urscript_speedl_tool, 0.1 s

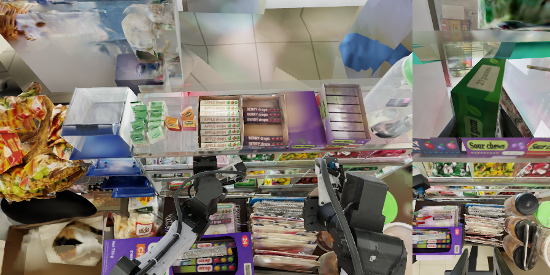R 242 672 144, -1 87 50, 100 0 3, 26. L -11 791 329, -3 16 99, 1 99 -16, 42. Camera 1132, -1 91 41, 100 1 0

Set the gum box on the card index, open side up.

speedl(in_tool([0.000, 0.000, 0.000, 0.00, 0.00, 0.00]), a=5) # right
rq_move(181) # right
speedl(in_tool([-0.003, 0.027, -0.023, 0.42, -0.01, 0.08]), a=5) # left
rq_move(147) # left
